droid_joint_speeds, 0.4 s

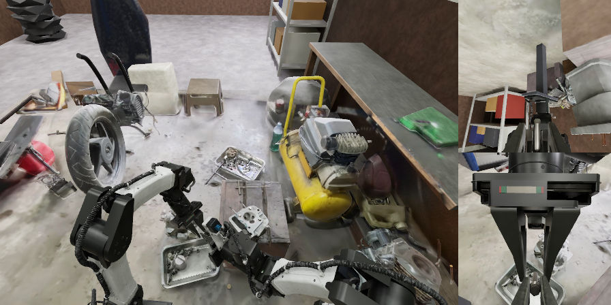R joints 61 85 26 40 5 2, 208 76 438, 53 78 -32, 83 -56 0, 10. L joints -15 103 73 -78 39 -64, 223 99 423, -39 -55 -74, 82 -57 -1, 21. Camera -84 -14 1118, 70 5 -71, 8 -100 1

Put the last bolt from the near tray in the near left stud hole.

[0.01, -0.26, 0.12, -0.51, 0.02, 0.04, 0.94, 0.11, 0.07, 0.06, -0.08, -0.04, 0.14, 0.77]
